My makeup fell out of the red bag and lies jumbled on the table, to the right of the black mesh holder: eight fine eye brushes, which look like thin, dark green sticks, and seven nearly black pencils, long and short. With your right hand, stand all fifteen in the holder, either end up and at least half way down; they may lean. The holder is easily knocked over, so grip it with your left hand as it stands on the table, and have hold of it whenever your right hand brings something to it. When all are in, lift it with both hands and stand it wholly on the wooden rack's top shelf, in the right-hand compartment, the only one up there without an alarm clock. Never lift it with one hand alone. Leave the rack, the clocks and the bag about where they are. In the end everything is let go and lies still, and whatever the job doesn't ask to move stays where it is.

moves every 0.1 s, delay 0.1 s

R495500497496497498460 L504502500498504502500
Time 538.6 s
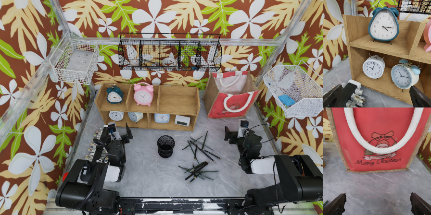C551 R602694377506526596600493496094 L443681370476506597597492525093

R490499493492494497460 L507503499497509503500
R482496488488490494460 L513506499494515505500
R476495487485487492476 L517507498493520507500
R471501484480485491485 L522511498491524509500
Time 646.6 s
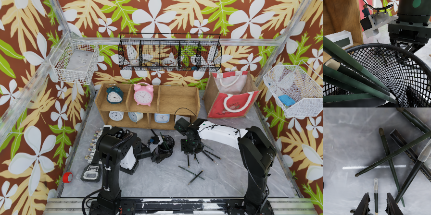C551 R538715347500600500600500498026 L509707353592519535536499407083

R499510501
R500509501
R499509501
R499510501
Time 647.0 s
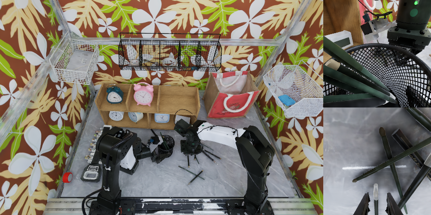C551 R538717347500600500600500498026 L509707353592519535536499407083

R499510501
R500511501
R500500500
hold
R500499500
hold
R499500501500500500484
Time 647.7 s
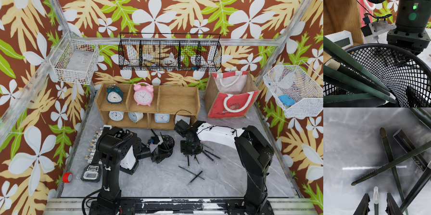C551 R538718347500600500600500498026 L509707353592519535536499407083

R499500501500500500484
R499500501500500500490
hold
hold
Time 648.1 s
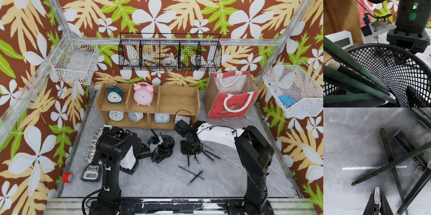C551 R538718347500600500600500498008 L509707353592519535536499407083

hold
R499500500500500500493
R499499500500500500493
R499488500500500500495
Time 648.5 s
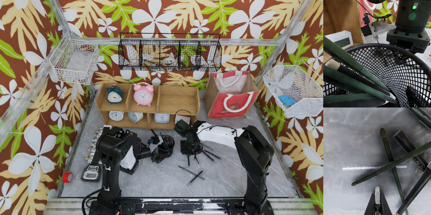C551 R538718347500600500600500498006 L509707353592519535536499407083

R500477500500500500495
R500464500501500501495
R501456499
R502454498
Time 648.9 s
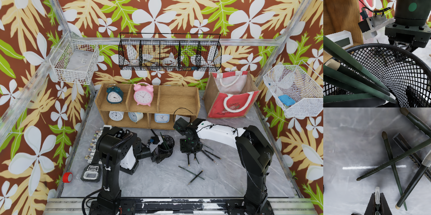C551 R537714348500600499600500498006 L509707353592519535536499407083

R502454497
R503466496
R504478495
R504485495
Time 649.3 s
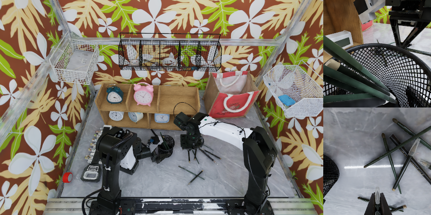C551 R537706348500600500600500498006 L509707353592519535536499407083

R502486497
R501486498
R500486499
R499488500
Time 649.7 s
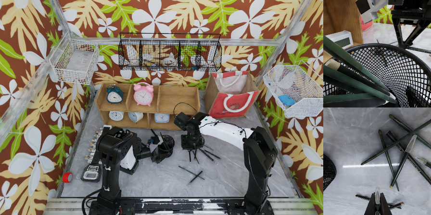C551 R538705347501600499600499498006 L509707353592519535536499407083

R499492500
R499496500
hold
hold
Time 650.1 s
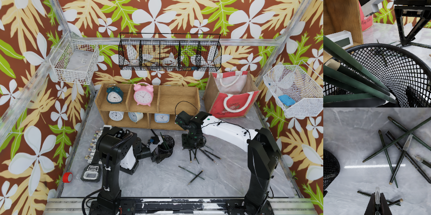C551 R538702347499600501600501498006 L509707353592519535536499407083

hold
R496493501504497501495
R494487501508495502495
R489477502515491505495
R485470502519488506495
R484470501522486506495
R484473503522486505495
